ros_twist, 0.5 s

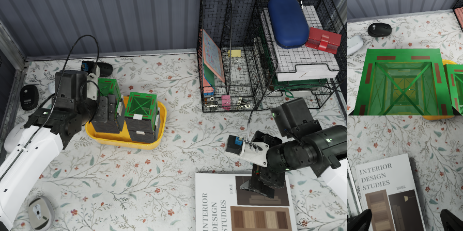R 220 -170 185, 13 44 -89, 96 -29 -1, 89. L 434 204 180, 67 -13 -73, -16 -99 3, 77. Camera -5 11 864, 49 -1 -87, -5 -100 -1

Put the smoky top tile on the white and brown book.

right_twist: {linear: {x: 0.000, y: 0.000, z: 0.000}, angular: {x: 0.00, y: 0.00, z: 0.00}}
right_gripper: {position: 0.089}
left_twist: {linear: {x: 0.004, y: -0.001, z: 0.014}, angular: {x: -0.01, y: -0.01, z: 0.00}}
left_gripper: {position: 0.036}
